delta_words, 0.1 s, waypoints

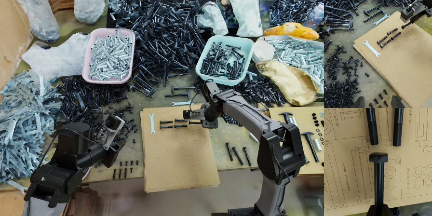R 185 812 368, -14 99 8, 4 -8 100, 9. L -145 601 211, 44 68 59, 80 0 -60, 34. Camera 870, -1 88 48, 100 1 0

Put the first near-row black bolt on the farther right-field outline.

R left 7 down 14 near 9 tipnear 4 ccw 7 tipleft 1 close 9 L down 1 tipaway 0 open 1
